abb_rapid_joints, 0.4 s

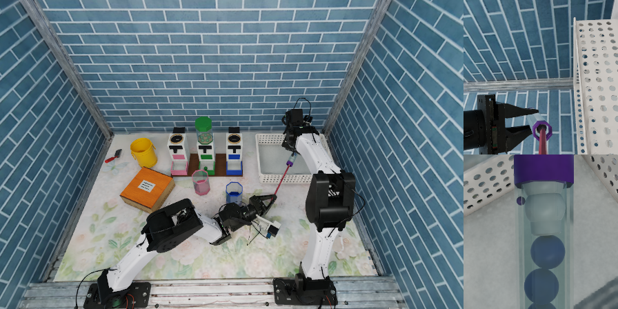R joints 2 113 100 -45 21 28, 502 -348 161, 50 -34 -79, -54 -84 2, 25. L joints -61 139 70 75 0 95, 294 -224 109, 49 -87 11, 12 -6 -99, 7. Camera -120 -62 867, 64 -1 -77, -1 -100 0
T_ROB_R: MoveAbsJ [1.6,113.0,99.7,-44.5,21.0,27.6], vmax, fine, tool0;
T_ROB_R: g_MoveTo 25.0;
T_ROB_L: MoveAbsJ [-61.4,139.2,70.3,75.2,-0.5,94.7], vmax, fine, tool0;
T_ROB_L: g_MoveTo 6.6;

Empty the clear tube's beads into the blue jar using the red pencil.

T_ROB_R: MoveAbsJ [1.4,113.5,100.2,-50.2,15.7,27.4], vmax, fine, tool0;
T_ROB_R: g_MoveTo 9.5;
T_ROB_L: MoveAbsJ [-61.3,139.0,70.3,75.3,-0.8,94.7], vmax, fine, tool0;
T_ROB_L: g_MoveTo 0.0;
